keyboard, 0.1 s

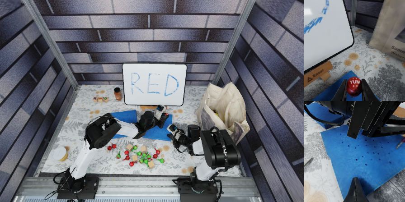R 104 842 413, -69 51 52, 59 -2 81, 0. L 92 792 534, 75 25 61, 65 -7 -76, 24. Camera 873, 0 77 64, 100 0 0

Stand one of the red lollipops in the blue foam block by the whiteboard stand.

L> x24
